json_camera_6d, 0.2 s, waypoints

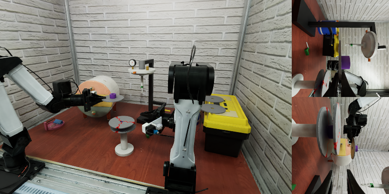R -9 89 696, -91 -6 40, -7 -95 -31, 24. L -212 9 780, 98 -6 19, 0 -95 -31, 4. Camera 462, 0 -95 -32
{"right": {"position": [-0.009, 0.089, 0.696], "rotation": [-0.401, 0.308, -0.863, -0.068, -0.949, -0.307], "gripper": 0.024}, "left": {"position": [-0.212, 0.009, 0.780], "rotation": [-0.200, -0.305, 0.931, 0.003, -0.951, -0.310], "gripper": 0.004}}

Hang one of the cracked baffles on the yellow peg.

{"right": {"position": [-0.009, 0.098, 0.689], "rotation": [-0.364, 0.300, -0.881, -0.053, -0.952, -0.302], "gripper": 0.024}, "left": {"position": [-0.212, 0.008, 0.779], "rotation": [-0.191, -0.306, 0.932, 0.003, -0.950, -0.312], "gripper": 0.000}}
